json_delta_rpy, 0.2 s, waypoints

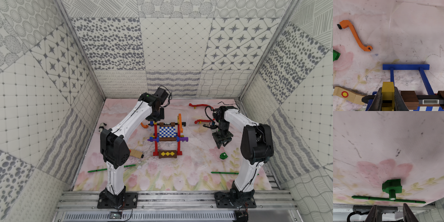R 274 -284 74, -33 -11 -94, 29 -96 1, 37. L 393 118 195, 34 1 -94, 3 -100 0, 16. Camera -118 57 881, 64 -1 -77, 0 -100 0

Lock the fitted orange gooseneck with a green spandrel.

{"right": {"position": {"x": -19.5, "y": -11.3, "z": -0.3}, "rotation": {"roll": -2.4, "pitch": 8.9, "yaw": 5.2}, "grip": 0.41}, "left": {"position": {"x": -1.1, "y": -3.2, "z": -0.2}, "rotation": {"roll": -0.2, "pitch": -0.1, "yaw": -0.1}, "grip": 0.00}}
